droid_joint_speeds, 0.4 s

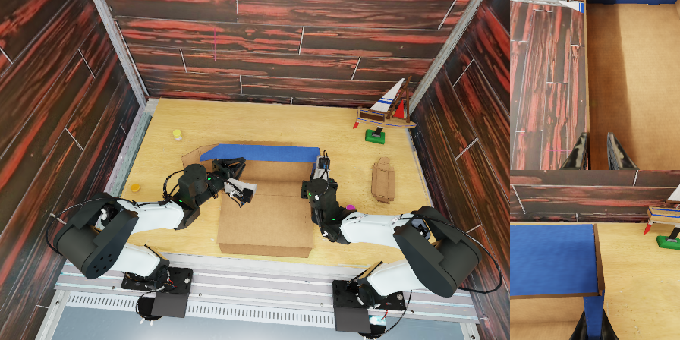R joints 41 82 24 35 41 14, 335 -155 134, 95 -3 -30, -2 -100 3, 9. L joints -31 78 21 51 9 87, 321 84 185, 76 -64 -12, -14 2 -99, 19. Camera -159 16 883, 55 3 -84, 7 -100 1

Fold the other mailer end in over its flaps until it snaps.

[0.06, 0.05, -0.12, 0.29, 0.08, -0.07, 1.00, 0.43, -0.47, -0.24, -0.27, 0.42, 0.04, 0.80]
